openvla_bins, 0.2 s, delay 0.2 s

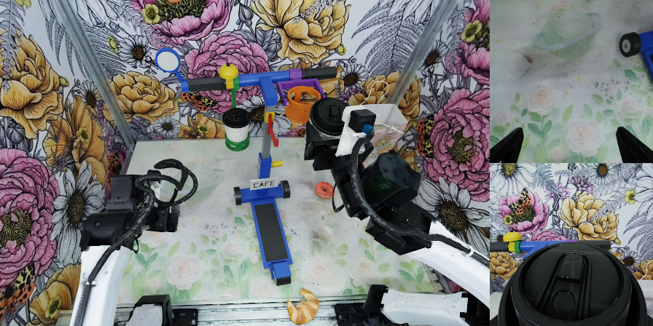R 178 -80 530, -15 -84 52, 99 -11 11, 80. L -235 140 694, 6 9 99, 99 9 -7, 94. Camera 860, 0 -64 -77

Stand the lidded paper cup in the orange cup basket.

125 103 130 128 128 127 212 128 128 128 128 128 128 255
